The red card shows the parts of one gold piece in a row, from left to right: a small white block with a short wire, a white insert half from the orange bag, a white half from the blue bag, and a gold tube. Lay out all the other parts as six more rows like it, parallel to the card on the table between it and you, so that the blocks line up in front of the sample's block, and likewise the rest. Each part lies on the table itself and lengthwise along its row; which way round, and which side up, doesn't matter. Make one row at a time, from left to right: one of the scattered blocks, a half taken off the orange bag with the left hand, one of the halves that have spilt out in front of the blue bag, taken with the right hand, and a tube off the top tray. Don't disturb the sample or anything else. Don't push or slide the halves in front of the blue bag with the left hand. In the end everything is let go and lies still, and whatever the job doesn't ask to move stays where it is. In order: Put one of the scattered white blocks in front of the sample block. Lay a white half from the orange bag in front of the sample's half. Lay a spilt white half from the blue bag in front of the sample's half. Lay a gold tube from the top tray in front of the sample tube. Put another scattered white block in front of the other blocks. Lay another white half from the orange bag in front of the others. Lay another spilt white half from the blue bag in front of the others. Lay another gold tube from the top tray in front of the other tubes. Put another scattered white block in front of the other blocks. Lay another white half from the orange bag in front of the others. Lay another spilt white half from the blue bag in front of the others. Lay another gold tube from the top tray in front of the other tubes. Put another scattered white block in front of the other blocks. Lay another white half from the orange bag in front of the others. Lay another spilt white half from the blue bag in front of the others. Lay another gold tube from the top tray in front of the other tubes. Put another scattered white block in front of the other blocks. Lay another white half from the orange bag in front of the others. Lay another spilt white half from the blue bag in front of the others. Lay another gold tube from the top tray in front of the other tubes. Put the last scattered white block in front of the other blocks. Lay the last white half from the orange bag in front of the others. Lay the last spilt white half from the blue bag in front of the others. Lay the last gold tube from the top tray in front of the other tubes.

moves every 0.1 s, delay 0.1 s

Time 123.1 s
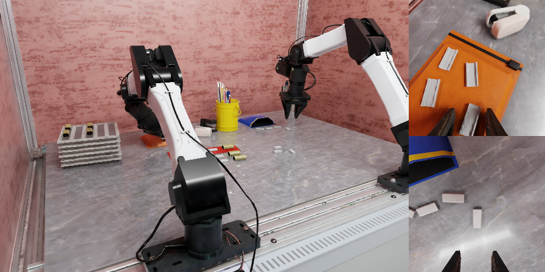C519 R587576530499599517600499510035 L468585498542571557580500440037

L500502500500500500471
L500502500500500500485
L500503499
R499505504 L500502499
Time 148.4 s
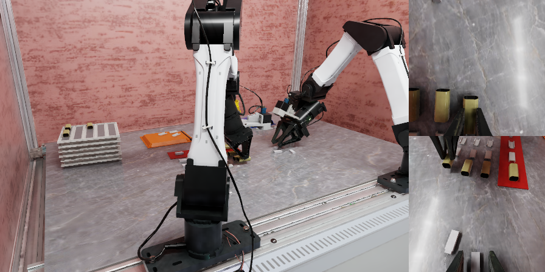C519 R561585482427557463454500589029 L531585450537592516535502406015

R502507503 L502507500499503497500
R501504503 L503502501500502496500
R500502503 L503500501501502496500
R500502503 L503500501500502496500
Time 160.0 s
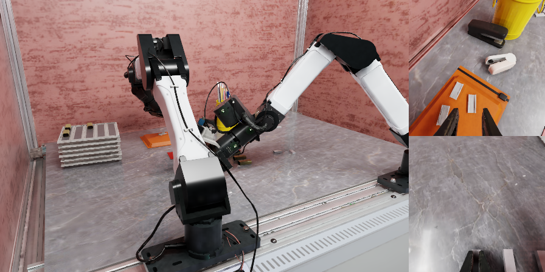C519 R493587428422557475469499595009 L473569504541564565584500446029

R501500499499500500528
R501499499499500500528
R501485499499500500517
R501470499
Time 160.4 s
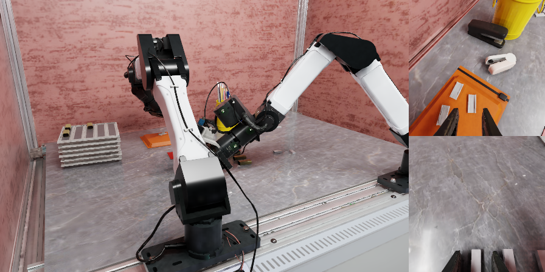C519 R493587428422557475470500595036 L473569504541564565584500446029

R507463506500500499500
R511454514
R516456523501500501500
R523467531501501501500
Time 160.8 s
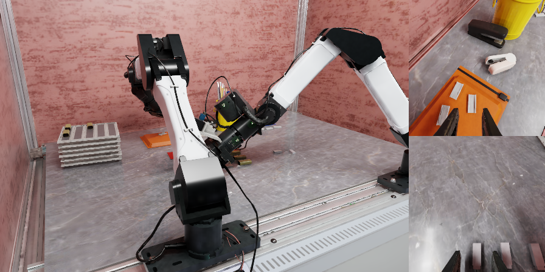C519 R495582430423559476471501596036 L473569504541564565584500446029

R529483533501501498500
R532491530501499497500
R530490527501498498500
R529485526501498499500
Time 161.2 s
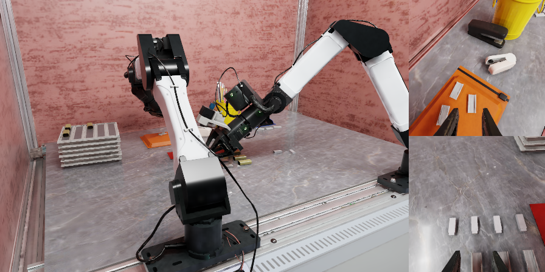C519 R504580443424562480476501597036 L473569504541564565584500446029

R527482527
R527481527501498501500
R528482527
R529484526501498500500
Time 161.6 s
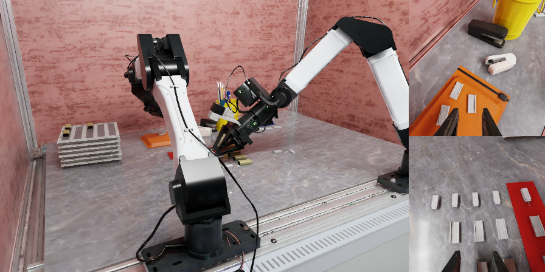C519 R511580453424563482478501598036 L473569504541564565584500446029

R529484525
R529485525501497499500
R529485525501497499500
R529486524500497499500
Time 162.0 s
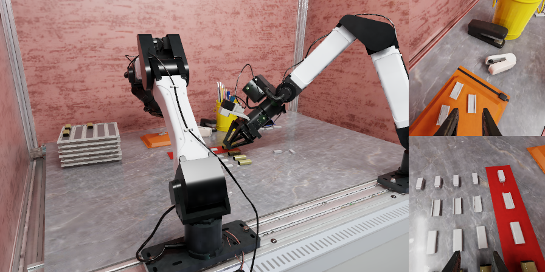C519 R519579464425564485480500598036 L473569504541564565584500446029

R529485523500497499500
R529484524
R528482524501497500500
R526481525501497501500
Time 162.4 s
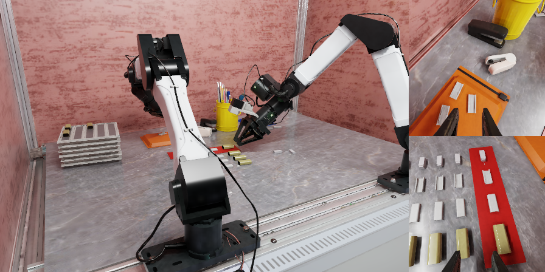C519 R529581475427567486483501599036 L473569504541564565584500446029

R524478525501497501500
R523476527502497502500
R523478527501497501500
R525481526501497501500
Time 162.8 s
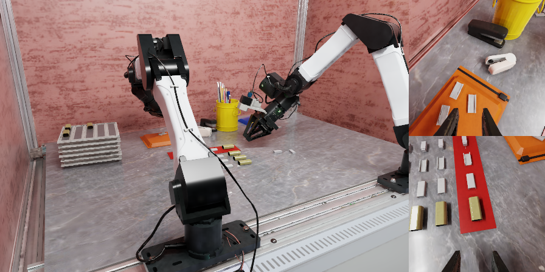C519 R537580486428569489485501599036 L473569504541564565584500446029

R525483524500497500500
R526487523499497500500
R526490523498497499500 L501504502
R526494522497497498500 L503508504
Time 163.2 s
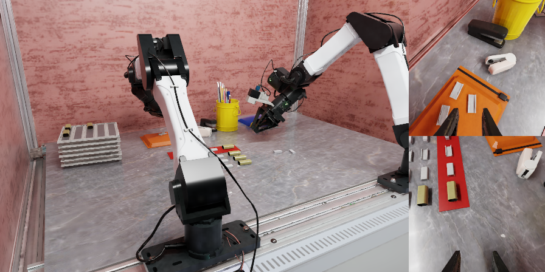C519 R545576498428569493488497599036 L473569504541564565584500446029

R527496522497497498500 L505511505
R527496520496497498500 L506515507
R527495521496497499500 L507519507
R526494521496497499500 L510521508
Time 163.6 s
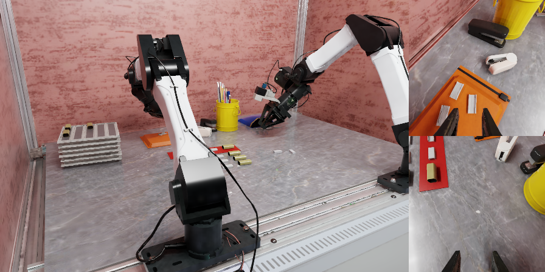C519 R555577510431572495490497599036 L473571504541564565585500447029

R526494520496498499500 L510520508
R527494519496498499500 L508518509
R527494518496498499500 L505517509
R526494519496498499500 L504518509
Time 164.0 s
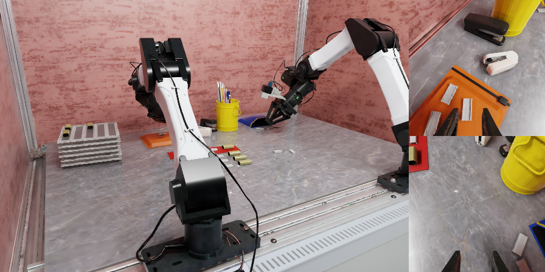C519 R563577522432574497491496600036 L476575505542564564584499446029

R526494519495498499500 L504519508
R526494519495498499500 L504520508
R526494517495498499500 L504518507
R524494513494498499500 L503515506
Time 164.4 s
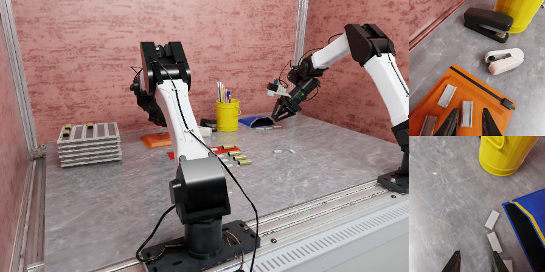C519 R570576532434575499493495600036 L476579506542564564584499446029

R519495506494498499500 L502512505
R515495502494498499500 L501511505
R513496498494498499500 L500510505
R511495499494499499500 L500511504
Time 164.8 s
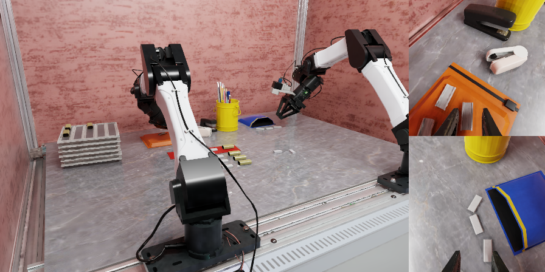C519 R576576539434576499493495600036 L476581507542564564584499446029

R511495499495499499500 L499510504
R510496498495499499500 L499509504
R509496497495499499500 L498509504
R509497497495500499500 L497508505
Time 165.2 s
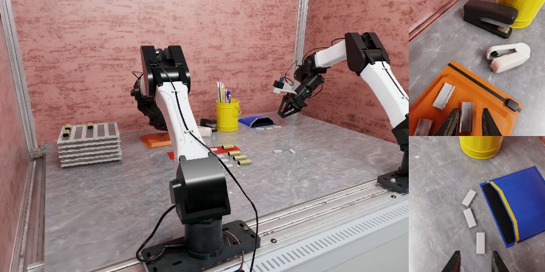C519 R578576542435576499493495600036 L476582507542565564584499446029

R509497497495500499500 L496509505
R509496496495500500500 L496508506
R507496495496499500500 L497504506
R505496493496499500500 L497500507
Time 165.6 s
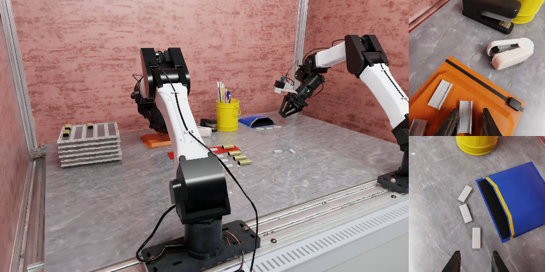C519 R580576543435576499494496600036 L476585506542565563584497446029

R503496492496499500500 L497499507502500502500
R502496492496499500500 L497499507
R502496492496499500500 L497499506
R502496492496499500500 L498500504
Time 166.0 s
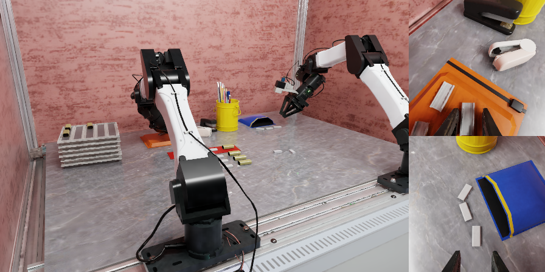C519 R580576543436577499494496600036 L476585507542565564584498446029

R502496493496499500500 L499500502
R502498494497499500500
R501499496
R501500497
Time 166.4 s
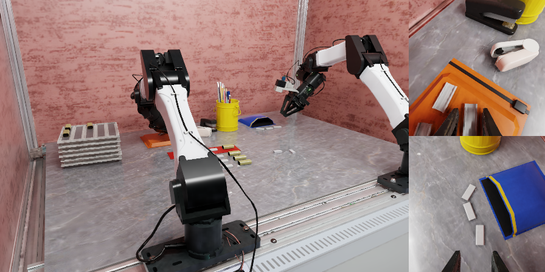C519 R581575542436577496493499600036 L476585508541565564584499446029

hold
hold
hold
hold
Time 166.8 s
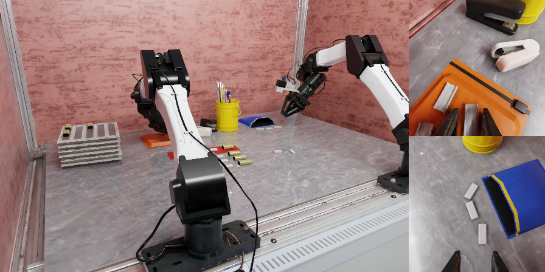C519 R581575541436577496493500600036 L475585508541565564584500446029

L500501500501500500479
L500502500501500500479
R493505502 L500503500500500500489
R487510503 L501504499
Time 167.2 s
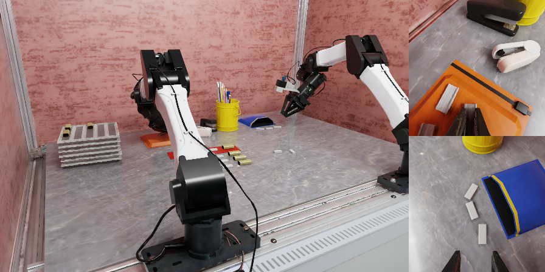C519 R581575541436577496493500600036 L475584509541564565584501446013

R481515503 L501496498
R477517503 L501486498
R477516502 L501477498499500499504
R481515502 L501472498
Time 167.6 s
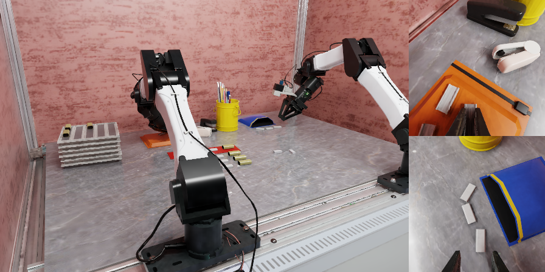C519 R578579542436577495493500600036 L475584509541565565584500446013

R487515501 L501472497
R493515501 L502472496
R494514500 L502472496
R495513499 L502471497
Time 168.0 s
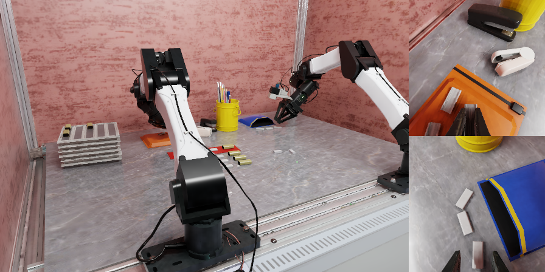C519 R575583543436576496493499600036 L475581509541565564584499446013

R495512498 L501471498
R497511498 L501473498
R499511499499501500500 L502474498
R501512500 L502474498
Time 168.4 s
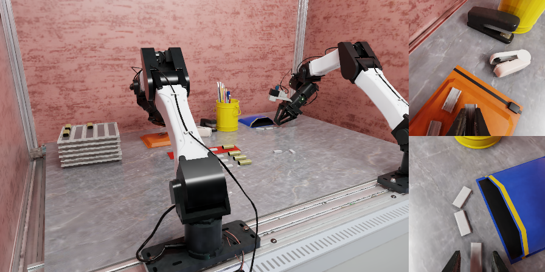C519 R575585543435576496493499600036 L475579509541566563584498446013

R501511500 L501473498
R499509499 L501474499503500501500
R499506499 L501474499503500501500
R499504499 L501474499503500501500
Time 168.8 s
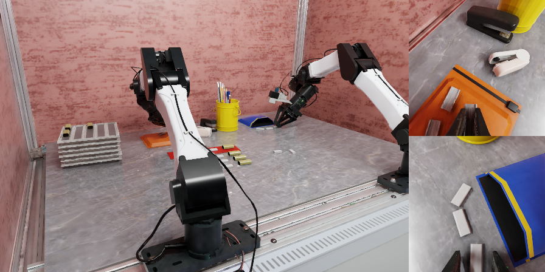C519 R575587543436576496493499600036 L475579508541566563584498446013

R499504499 L500474499503500501500
R499504499 L500475499503500501500
R499503499 L500481500
R499502499 L501491500
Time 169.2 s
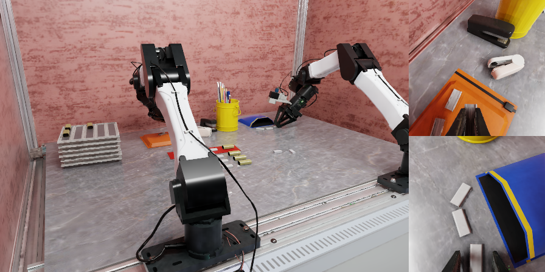C519 R575587543435576496493499600036 L475573508541565564584500446013

hold
L501506499
L500506499
L500505499
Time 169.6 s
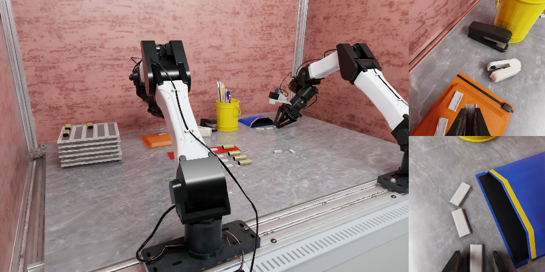C519 R575587543435576496493500600036 L475571508541564565584501446013

L500505500
L500505500
L500505500
L500505500
L500505500
L500505500
R501501500500500500473 L504492492499503499500
R501502499500500500473 L507480485499505499500
R500502499500500500486 L513481473500508499500
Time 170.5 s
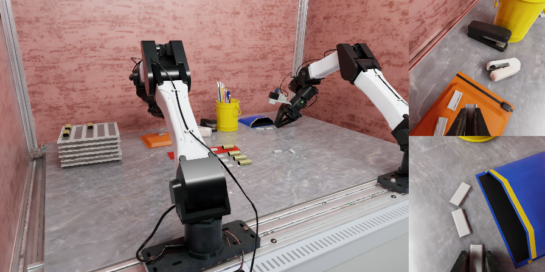C519 R575588543435576496493500600018 L476572508541565564584500446013

R500503500 L517480465501510500500
R502502500 L519487461503511500500
R502501500 L517495464505511500500
R502501500500500498504 L511497477506509500500
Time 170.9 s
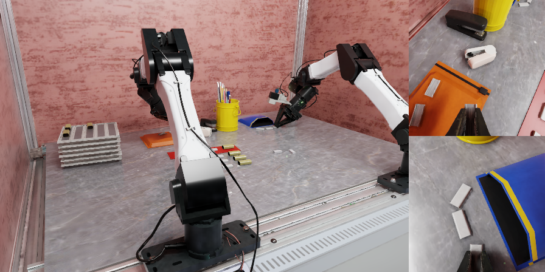C519 R575588543434575496493500600013 L481571496546568557580497440013

R502493500 L510501478506509500500
R502485500 L511500477507509500500
R502475501 L515499468506510500500
R502466502 L516495466507511500500
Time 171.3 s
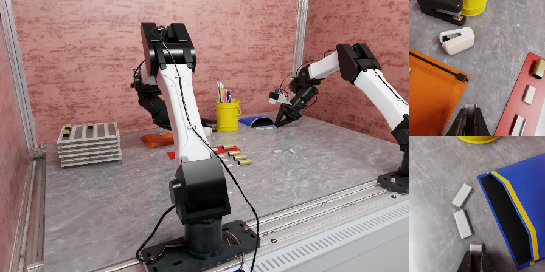C519 R575587543435576495493501600013 L485577487551568552575495434013

R502464503 L516490468508512500500
R502466501 L516488467508512499500
R502471500 L517488466507512499500
R502474500 L517490464506511499500
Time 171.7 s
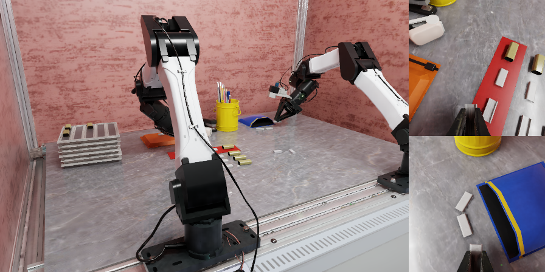C519 R575580543435576494493502600013 L491579474557567547567496425013

R502479501 L519491463505511499500
R502482502503500499500 L519492461504511498500
R502482503504500499500 L520493460504512498500
R501482504504500499500 L521494458503512498500
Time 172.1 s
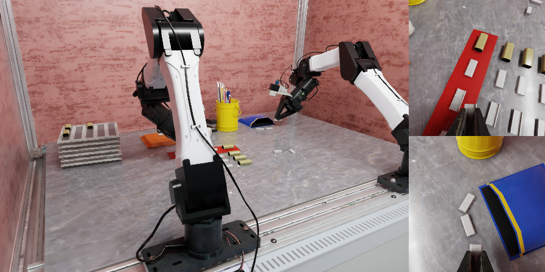C519 R575579542435576493493503600013 L495579464560567544560498420013

R501482504504500499500 L522495455503512497500
R501484504504500499500 L523496454502511497500
R502488502503500499500 L524497454502511497500
R501491501 L524498455501511497500
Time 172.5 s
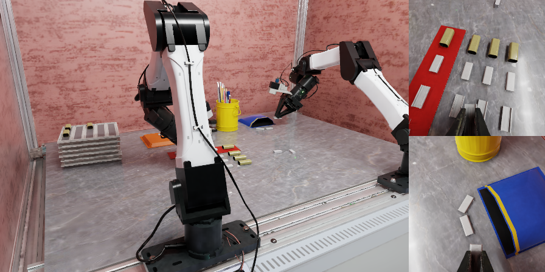C519 R575577543435576494494502600013 L501580449564567537550500413013

R501491501 L524499456501512497500
R500493501 L523500457501511497500
R500496501 L518499467501509496500
L517501471501508496500
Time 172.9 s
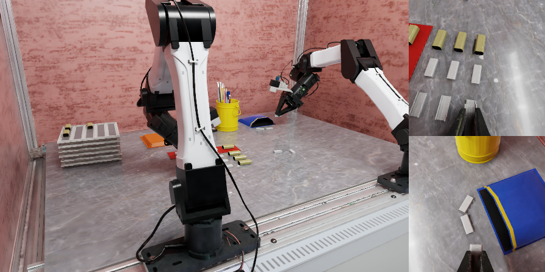C519 R575575543436576495494501600013 L505581439567567532543500410013

L516502475501508496500
L516503475500507496500
L513504481500506496500
L511505487501505496500
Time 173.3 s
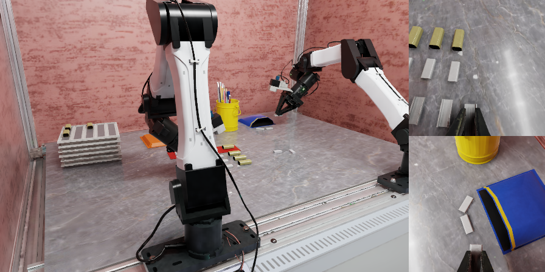C519 R575575543436576496494500600013 L508584433569567528537500407013

L510506490500504496500
L508507493500503496500
L506507496499502495500
L505508498498502495500
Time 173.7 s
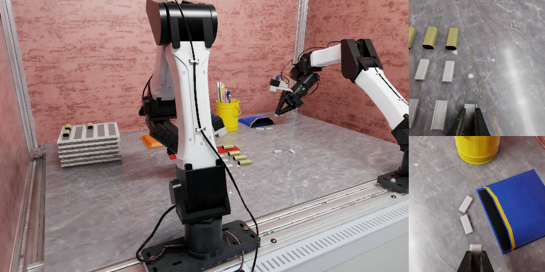C519 R575575543436576496494500600013 L508585432569567528534503406013

L504507499498501495500
L503504501499501496500
L503500502499501496500
L503500500499501497500
